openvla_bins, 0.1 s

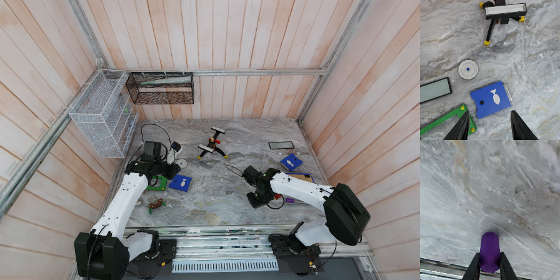R 222 303 836, 2 65 76, 93 -28 22, 22. L -160 123 806, 35 11 93, 83 43 -36, 47. Camera 880, 0 -63 -78

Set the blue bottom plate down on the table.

128 128 128 128 128 128 131 128 128 128 128 128 128 129
